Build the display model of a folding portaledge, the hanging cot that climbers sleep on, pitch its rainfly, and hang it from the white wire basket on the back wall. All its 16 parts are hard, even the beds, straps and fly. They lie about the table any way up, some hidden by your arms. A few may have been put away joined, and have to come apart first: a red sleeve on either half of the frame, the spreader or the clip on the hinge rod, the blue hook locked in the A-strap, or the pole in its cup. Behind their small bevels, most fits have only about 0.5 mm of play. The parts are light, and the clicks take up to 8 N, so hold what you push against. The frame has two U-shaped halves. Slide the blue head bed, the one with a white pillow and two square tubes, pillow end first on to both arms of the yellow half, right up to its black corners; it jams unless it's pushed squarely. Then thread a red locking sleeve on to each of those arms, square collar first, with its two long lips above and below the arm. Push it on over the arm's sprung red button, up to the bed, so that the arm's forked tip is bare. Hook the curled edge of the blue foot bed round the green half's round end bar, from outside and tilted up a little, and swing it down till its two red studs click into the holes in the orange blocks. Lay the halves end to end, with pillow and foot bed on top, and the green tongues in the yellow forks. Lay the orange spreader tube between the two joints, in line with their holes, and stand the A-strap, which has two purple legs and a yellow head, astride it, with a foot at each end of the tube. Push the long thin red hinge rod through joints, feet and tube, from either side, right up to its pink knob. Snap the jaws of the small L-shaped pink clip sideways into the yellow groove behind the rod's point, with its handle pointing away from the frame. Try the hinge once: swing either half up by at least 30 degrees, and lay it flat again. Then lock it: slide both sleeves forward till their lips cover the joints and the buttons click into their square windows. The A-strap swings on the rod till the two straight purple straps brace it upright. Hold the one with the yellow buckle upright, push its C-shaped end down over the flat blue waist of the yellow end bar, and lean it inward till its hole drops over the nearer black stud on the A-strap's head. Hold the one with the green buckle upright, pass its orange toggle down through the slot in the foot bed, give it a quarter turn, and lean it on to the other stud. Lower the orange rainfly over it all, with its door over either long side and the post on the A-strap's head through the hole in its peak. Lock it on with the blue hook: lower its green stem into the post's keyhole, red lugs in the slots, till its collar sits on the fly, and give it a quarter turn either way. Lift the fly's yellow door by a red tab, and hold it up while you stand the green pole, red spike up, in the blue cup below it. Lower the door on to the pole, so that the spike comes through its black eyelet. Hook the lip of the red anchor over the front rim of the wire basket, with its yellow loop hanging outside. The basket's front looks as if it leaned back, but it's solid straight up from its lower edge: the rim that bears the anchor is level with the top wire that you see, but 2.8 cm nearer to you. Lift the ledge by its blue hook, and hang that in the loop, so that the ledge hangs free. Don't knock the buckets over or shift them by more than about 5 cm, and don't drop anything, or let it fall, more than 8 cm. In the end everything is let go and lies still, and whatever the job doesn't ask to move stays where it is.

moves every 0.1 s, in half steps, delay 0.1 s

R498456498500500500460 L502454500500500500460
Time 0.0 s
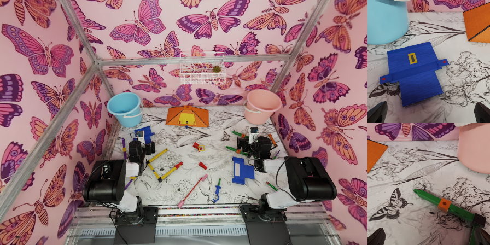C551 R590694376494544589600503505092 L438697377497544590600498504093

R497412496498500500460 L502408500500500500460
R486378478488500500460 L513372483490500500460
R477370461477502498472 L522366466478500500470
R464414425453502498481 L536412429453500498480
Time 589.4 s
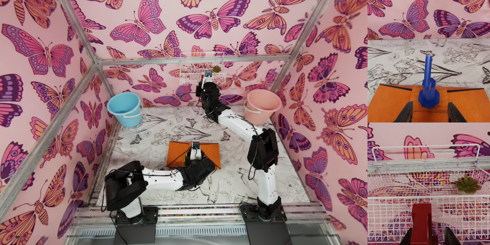C551 R527624425501501600600502499030 L512674353503524597600496498036

R488496445 L505520528498510502500
R492490455 L505516515498508502500
R497480460 L502512512500506502500
R500472464505498503500 L500510510
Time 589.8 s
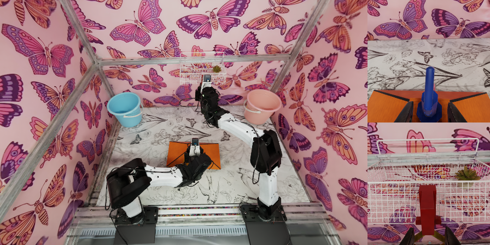C551 R526628420501502600600501499030 L513675357506524597600496495036

R497470460505496505500 L498512511
R493464461507496505500 L496514511
R491458461507494507500 L496514509
R491458463509494506500 L496512509
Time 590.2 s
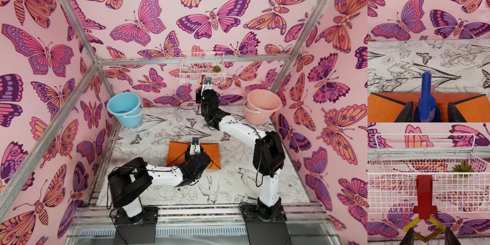C551 R527629417502504600600499498030 L513676359507524597600495494036

R494458465507494507500 L496510509
R494460467507494507500 L496510511
R493462471507494507500 L496508509
R492464477507494507500 L497508505
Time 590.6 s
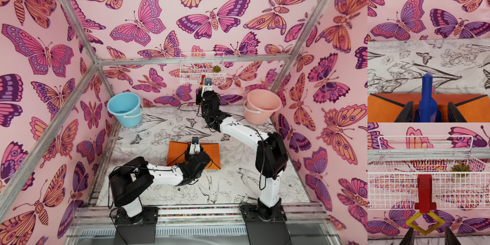C551 R527629414502503600600500498030 L513676360507524597600496494036

R493464481507496507500 L496506503
R493466483507496507500 L496504503
R493466483507494507500 L496506503
R491466483507494507500 L496506503
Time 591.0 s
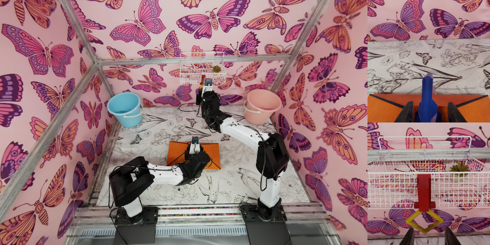C551 R527628413502503600600500498030 L513676360507524597600496494036

R491468485507494505500 L496508501
R492476489505496505500 L496508499
R495488495 L496506499
L498504498
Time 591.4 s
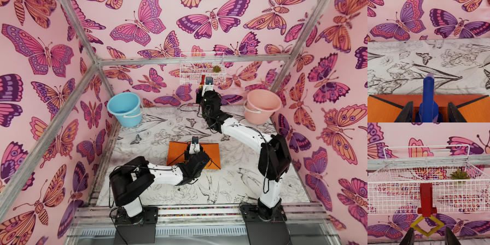C551 R526624411501500600600502499030 L513677360507524597600496494036

R498506502
R498506502
R498506502
R498504502
R498504502
R498504502
R500504502
R500504502
R500504502
R500504502
R500504502
R500504502
R500504502
hold
L500500500500500500470
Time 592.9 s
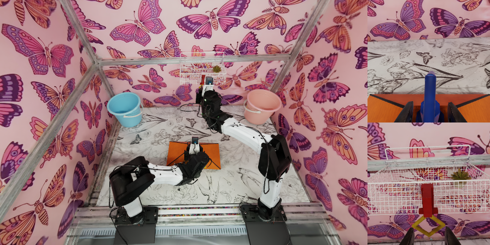C551 R526624411500500600600503500030 L513677360507524597600497494036

L500500500500500500470
L500500500500500500486
L500500500500500500491
L500500500500500500491
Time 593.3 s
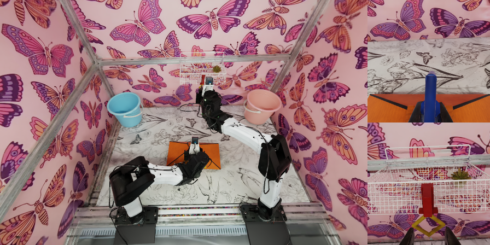C551 R526624411500500600600503500030 L513677360507524597600497494016

L500500500500500500491
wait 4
R518502478500486498500 L500490500
R537504457502472498500 L502482498
R537502455502472500500 L502482498
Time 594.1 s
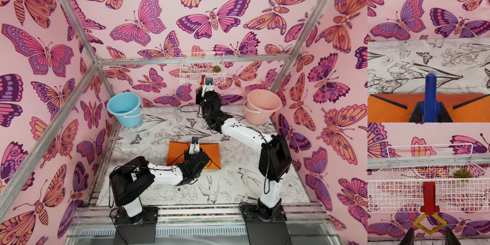C551 R526627410497502600600501503030 L513677360507524597600497494016

R547470447509468504500 L500460500
R544454439514462508500 L498438500
R529468446511468506500 L498438500
R536474451509464504500 L505420515
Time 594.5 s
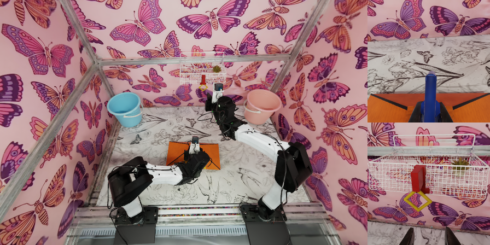C551 R535628402483504598598501517030 L512677360507526596600499493016

R538482453509458504500 L508404533505496493490
R554500452506450501500 L519390560508496488490
R567498455507450503500 L520388578512496486490
R536486463509458504500 L516406564512496488490
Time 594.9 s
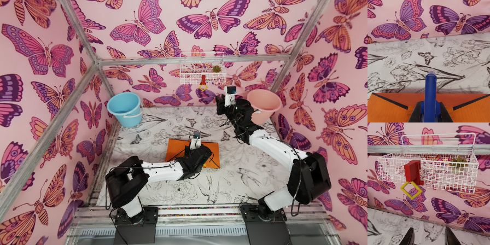C551 R546629398467504594594502533030 L513672364506530595600502494016

R527490461509454503500 L522414567512498490490
R529498458508450501500 L527412570512498490490
R526500461508458501500 L525410563514498487490
R540500460508458501500 L525396571515498483490
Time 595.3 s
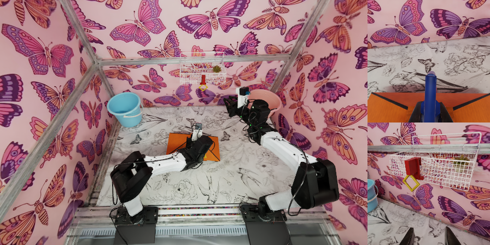C551 R556630395450503587587504550030 L515669374504532595600504495016

R537498455508452501500 L524390575517498483490
R525496457508458501500 L521396563517498483490
R539502458506458499500 L521394569517496483490
R541510458506452499500 L521392573518496485490
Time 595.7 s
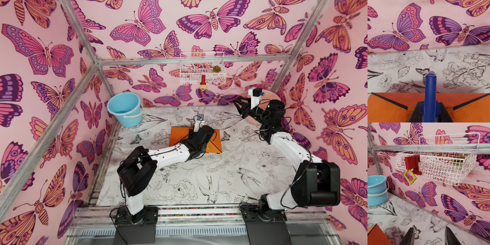C551 R566630393437501578578504562030 L518665383503532595600503496016

R526514465504458499500 L521396563518498487490
R514514477502472500500 L521390569518498485490
R491502481504480499500 L517386572518498485490
R483492483506486499500 L517390562518498485490
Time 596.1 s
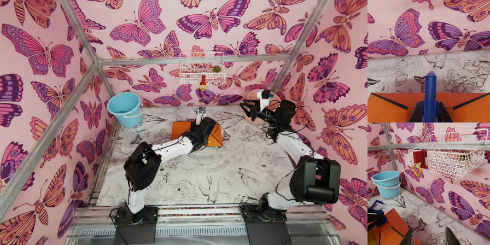C551 R573633390427501568568504573030 L521662392502533595600503496016

R488494490504492499500 L516390564520498484490
R493496495 L513394561520498486490
R495496497 L513398552520498486490
R498498498 L509398549520498484490
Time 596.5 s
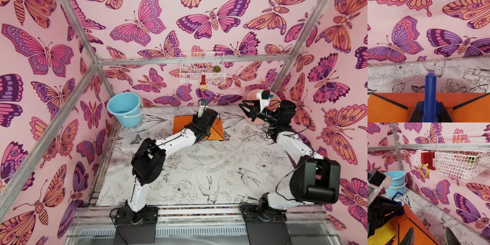C551 R571632389423500564564503576030 L524659402502533594600503497016

L506398544520496484490
L508394545522496484490
L506396535522498484490
L503398530522498484490
